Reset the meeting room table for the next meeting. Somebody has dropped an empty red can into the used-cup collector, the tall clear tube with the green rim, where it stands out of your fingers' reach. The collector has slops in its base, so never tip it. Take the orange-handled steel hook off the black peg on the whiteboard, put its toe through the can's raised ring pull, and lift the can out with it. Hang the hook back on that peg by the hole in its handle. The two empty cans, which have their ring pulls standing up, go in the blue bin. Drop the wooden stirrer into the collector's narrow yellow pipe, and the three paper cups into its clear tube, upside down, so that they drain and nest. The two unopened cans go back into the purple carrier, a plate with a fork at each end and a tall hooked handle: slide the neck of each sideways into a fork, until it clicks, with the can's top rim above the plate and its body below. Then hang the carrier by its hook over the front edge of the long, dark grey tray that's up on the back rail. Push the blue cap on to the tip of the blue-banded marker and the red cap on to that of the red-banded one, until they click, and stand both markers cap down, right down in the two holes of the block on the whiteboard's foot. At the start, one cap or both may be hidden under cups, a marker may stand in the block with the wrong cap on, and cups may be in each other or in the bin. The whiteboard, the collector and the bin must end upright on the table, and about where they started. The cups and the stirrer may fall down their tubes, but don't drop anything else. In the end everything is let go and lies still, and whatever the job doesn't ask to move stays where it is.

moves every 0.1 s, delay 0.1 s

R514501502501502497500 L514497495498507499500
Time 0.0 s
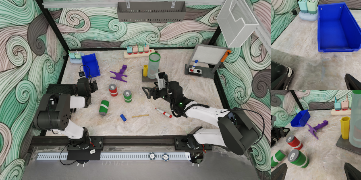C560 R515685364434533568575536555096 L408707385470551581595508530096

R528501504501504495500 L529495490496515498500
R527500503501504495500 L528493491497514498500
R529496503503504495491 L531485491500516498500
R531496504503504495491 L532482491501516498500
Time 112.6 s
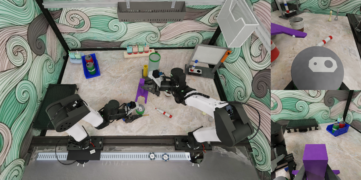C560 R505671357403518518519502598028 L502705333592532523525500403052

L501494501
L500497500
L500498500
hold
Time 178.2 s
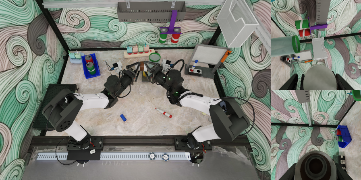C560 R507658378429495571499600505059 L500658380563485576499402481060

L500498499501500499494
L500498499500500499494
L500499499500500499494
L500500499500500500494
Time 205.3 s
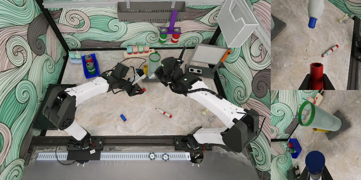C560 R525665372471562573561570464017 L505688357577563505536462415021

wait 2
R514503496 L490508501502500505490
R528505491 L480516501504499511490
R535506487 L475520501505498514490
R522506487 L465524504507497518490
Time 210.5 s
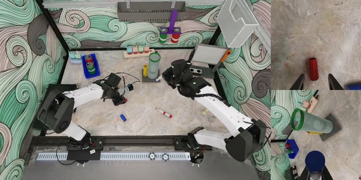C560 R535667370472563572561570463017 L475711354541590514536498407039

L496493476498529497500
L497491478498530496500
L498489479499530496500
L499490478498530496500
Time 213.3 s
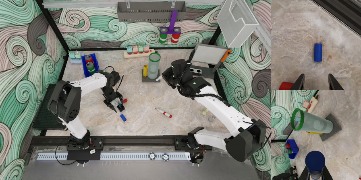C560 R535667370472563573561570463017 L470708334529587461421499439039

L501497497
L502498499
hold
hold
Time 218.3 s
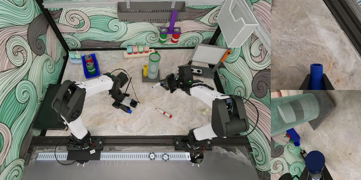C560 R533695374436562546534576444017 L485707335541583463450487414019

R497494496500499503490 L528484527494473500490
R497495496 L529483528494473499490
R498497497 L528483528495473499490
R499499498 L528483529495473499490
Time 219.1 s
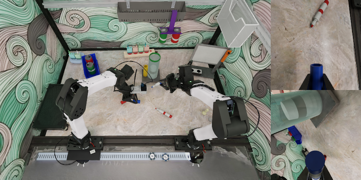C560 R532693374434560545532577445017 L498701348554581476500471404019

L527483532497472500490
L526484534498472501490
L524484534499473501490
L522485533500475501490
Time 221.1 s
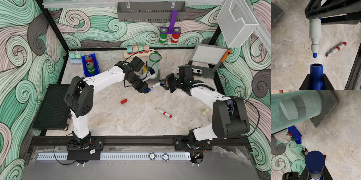C560 R532693373434560545532577445017 L513693362559581496546463419019

L502499504
hold
hold
hold
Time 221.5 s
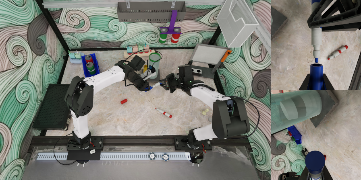C560 R532693373434560545532577445017 L514693363559581499546465418019

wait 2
R496500499500499500490
R492500497500498500490
R490500495500497500490
R489500495500497500490
R490499497
R492499499
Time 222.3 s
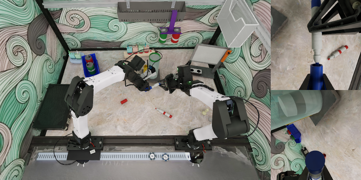C560 R530693372433560543533577445017 L514693363559581499546465418019

R491499499500503500490
R489498498500505500490
R487498496500504501490
R489498496
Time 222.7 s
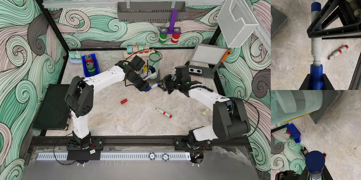C560 R527693371434561544533577445017 L513693363559581498546465419019

R491499497
R490499496
R488498495
R487498494500499501490 L501498501
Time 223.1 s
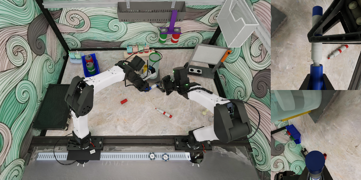C560 R526694370436561546532576444017 L513693363558581498546464419019

R489497496 L501498502
R493498499 L501498502
R495498499 L501498502
R495498499 L501498501
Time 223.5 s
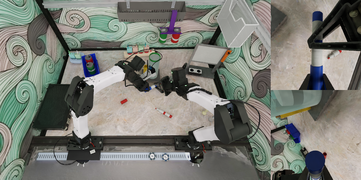C560 R525693369436561546533576444017 L513693363558581498546464419019

R495498499 L501498501
R495498499 L501498501
R495498499 L501498501
R495498499 L501498501
R495498499 L501498501
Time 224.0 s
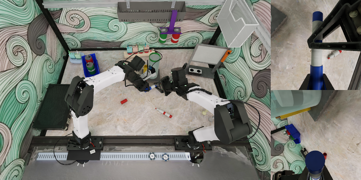C560 R525693369436562546532576443017 L513693363558581498546464419019

R496498499 L501498501
R496498499 L501498501
R496498499501498502490 L501498501
R496498499 L501498501
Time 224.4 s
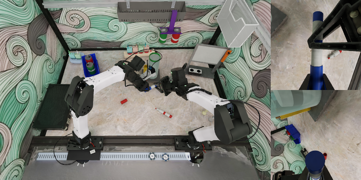C560 R525693369436562546532576444017 L513693363558581498546464419019

R496498499 L501498501
R497498499 L501498501
R497498499 L501498501
R497498499 L501498500
R497498499 L501498500
R497498499 L501498500
R497499499 L501498500
R497498499 L498498499
R497499499 L494498499
R497499499 L494499498501500499523
R498499499 L496499497501500499523
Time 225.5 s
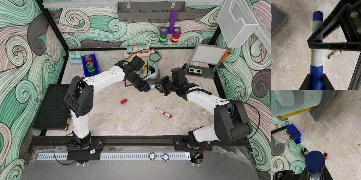C560 R524693369435560546532577444017 L513693363559581498546464419022

L497499498501501499519
R511504507500505497490 L494500495
R514506509500507495490 L492502493497500503500
R513506508500507495490 L491503492497500503500
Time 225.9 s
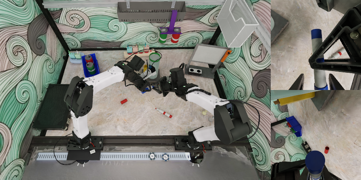C560 R520691367429557541532578447017 L514692364561579500545465418041

R512506507500506495490 L491503492497500503500
R509505505500505496490 L491503493497500503500
R506504502499503497490 L485495491497501504500
R503503500 L478488489496502504500
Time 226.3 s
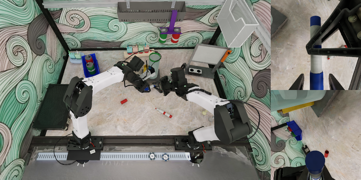C560 R523692369433559545532578446017 L512693362559580498546464419041

R501502499 L476475496498501502500
L478465503501500499500
L488470505
R513500506504500494490 L496481503
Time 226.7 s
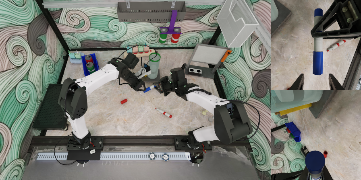C560 R523693368434561545533576444017 L504685363559581498547464419041

R527501513507501487490 L501492499
R526500513508501487490 L502498499
R528495516510501486490 L503498501
R531492517511502485490 L503497502
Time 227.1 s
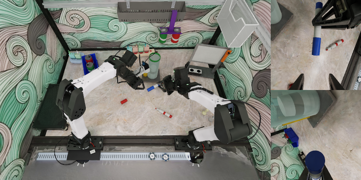C560 R531694372443565550539575447017 L504683362559581498547464419041

R531490518511502486490 L503498502
R535487521512503485490 L503499502
R536486522513502484490 L502502501
R533486520513502485490 L501503501
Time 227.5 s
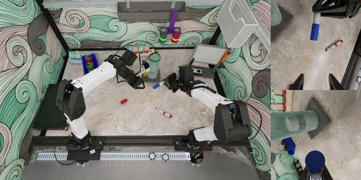C560 R540693377452568556546574450017 L504682362560580498546464418041

R534486521513502484490 L501504500
R535486522513502483490 L501504500
R533485522513502485490 L501504500
R535485524514503484490 L500504501
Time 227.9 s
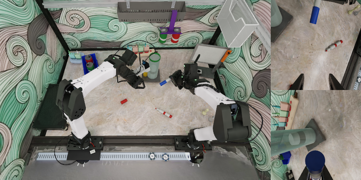C560 R553691383467568566555570456017 L504682363560580498546464418041

R536486525514503483490 L500503501
R533485525514503484490
R535483527514503483490
R537481529515503483490
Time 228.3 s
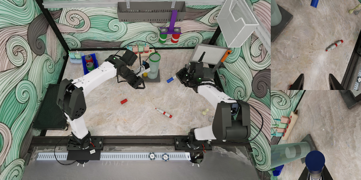C560 R563691387478566571563566458017 L504683363559581498546464419041

R535480528515503484490
R536480528516503483490
R537479528516503482490
R534479527516503484490
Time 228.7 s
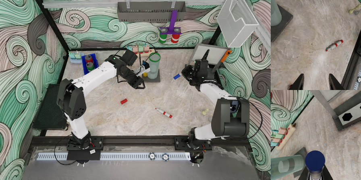C560 R575689394492561579571559462017 L504683363559581498546464419041

R536478528516504483490
R537476529517504482490
R534476527516503483490
R537474528517504483490
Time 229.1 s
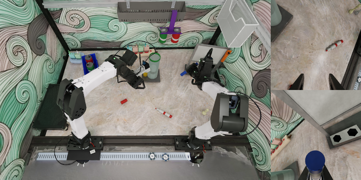C560 R586688399504554584578551463017 L504683363559581498546464419041

R538471529518504482490
R534470527518504483490
R528482525514504486490
R522491522511503490490
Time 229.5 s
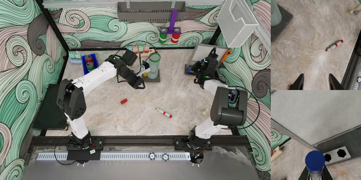C560 R597686405515544588582544464017 L504683363559581498546464419041

R518498520508502492490
R515499517507502494490
R511493514507501495490
R506490513508500496490
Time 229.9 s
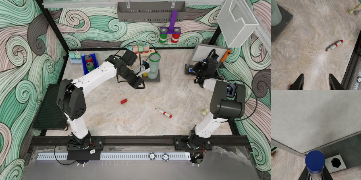C560 R601692409518543588584540463017 L504683363559581498546464419041

R504491511507500497490
R503493511506500497490
R502494509505500498490
R502494509505500498490
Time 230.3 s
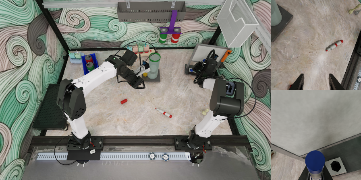C560 R602693410519543589584540463017 L504683363559581498546464419041

R502494509505500498490
R502495508505500498490
R501496507505500498490
R501493506505500498490
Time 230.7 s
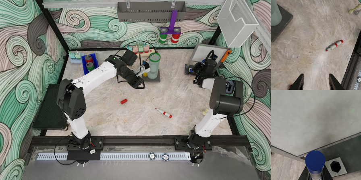C560 R602695411519542589584540463017 L504683363559581498546464419041

R501493505504500498490
R501494505504500498490
R501494505504500498490
R501494505504500498490
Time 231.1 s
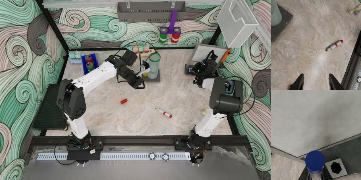C560 R602695411519542589584540463017 L504683363559581498546464419041

R501494504504500498490
R501494503503500498490
R500495502
R500497501
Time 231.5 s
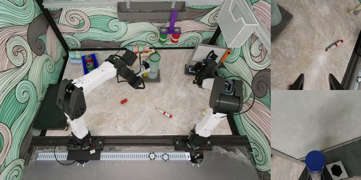C560 R603693412520539590585540464017 L504683363559581498546464419041

hold
hold
hold
hold
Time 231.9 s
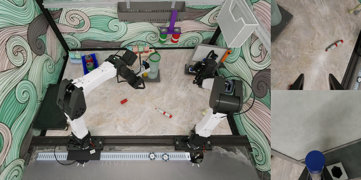C560 R603693412520538590585539465017 L504683363559581498546464419041

R500507500498500501490
R500512500497500501490
R500516500496500502490
R499517500496499501490
R499515499496499501490
R498518499495499502490
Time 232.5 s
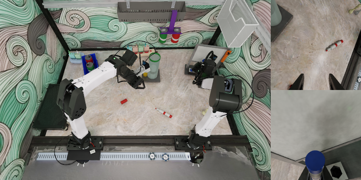C560 R603695412520539590585539464017 L504683363559581498546464419041

R498520498494499501490
R497519497494499501490
R497519496493498499490
R497520495492497498490
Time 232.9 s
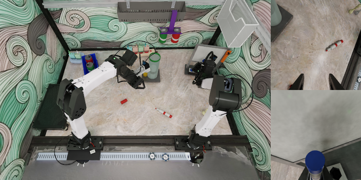C560 R604696413521539590585539464017 L504683363559581498546464419041

R497520495492496496490
R497519495491496494490
R497518495492495494490
R497515495492496493490
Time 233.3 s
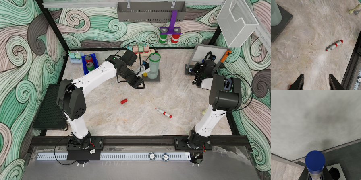C560 R603697413520539590587534466017 L505683363559581498546464419041

R499511496493495491490
R500508498495495489490
R496509500495494488490
R493511501495494487490
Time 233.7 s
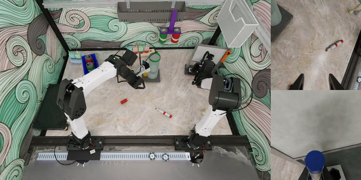C560 R602697414518539590592525471017 L505683363559581498546464419041

R492512502496494488490
R496511501496496491490
R496510500496496491490
R495508499496496490490
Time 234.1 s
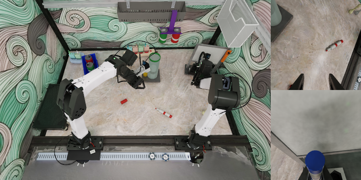C560 R600698415516538591596516476017 L505683363559581498546464419041

R494507500496496490490
R493506500497496491490
R493504500497496493490
R495504500498498495490
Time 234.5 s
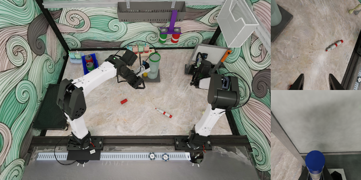C560 R598699415516539591598507480017 L505683363559581498546464419041

R496503499498499497490
R497503499
R497503499
R498503499
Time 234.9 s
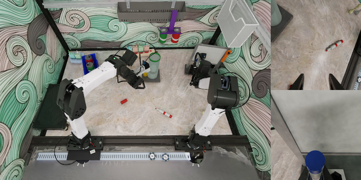C560 R598699415516539591598504481017 L505683363559581498546464419041

R498503499
R498503499
R498503499
R498503499
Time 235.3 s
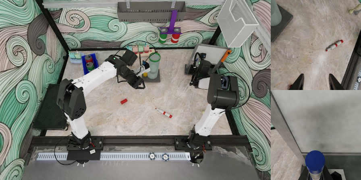C560 R598699415516539591598504481017 L505683363559581498546464419041

R498503499
R499503499
R499503499
R499502499
hold
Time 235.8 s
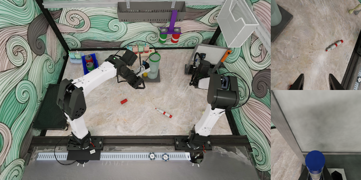C560 R598699415516540590598504481017 L505683363559581498546464419041

hold
R498503500500498499490 L491507502506500501500
R497504500499498498490 L481513504512501502500
R497504500499498498490 L469521498514501505500
R498503500499498498490 L462519497516501505500
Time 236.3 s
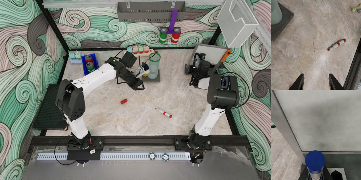C560 R597700415516540590598503482017 L501688361557582500546468417041

R498502500 L466511499515501504500
R499502500 L467512499515501504500
R499502500 L466516498515501505500
R499502500 L466517496513501505500
